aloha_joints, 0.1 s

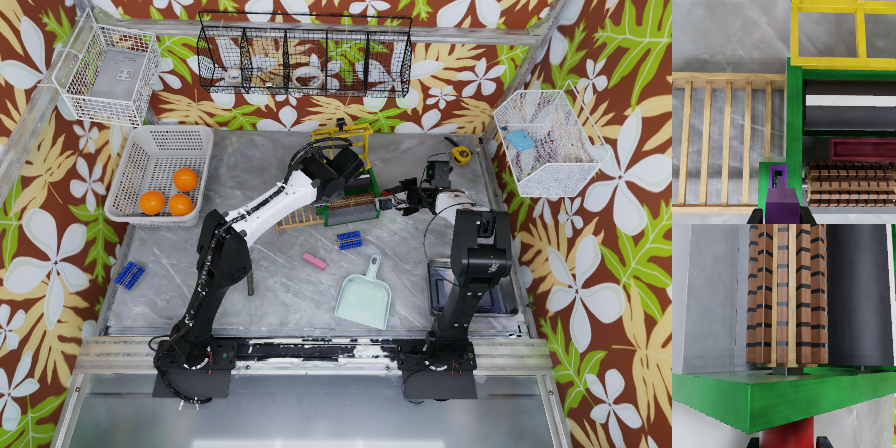R joints -1 111 66 -9 -39 -102, 453 -203 72, 47 63 -62, 71 15 69, 24. L joints -45 127 122 -65 -27 -53, 407 -3 154, 53 10 -84, 19 -98 0, 14. Camera -161 -26 981, 49 -2 -87, 0 -100 2
[-0.787, 2.221, 2.126, -1.137, -0.464, -0.923, 0.15, -0.020, 1.930, 1.154, -0.163, -0.686, -1.780, 0.27]

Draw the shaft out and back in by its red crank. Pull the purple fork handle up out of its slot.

[-0.787, 2.221, 2.126, -1.137, -0.464, -0.923, 0.08, -0.076, 1.923, 1.126, -0.117, -0.698, -1.821, 0.19]
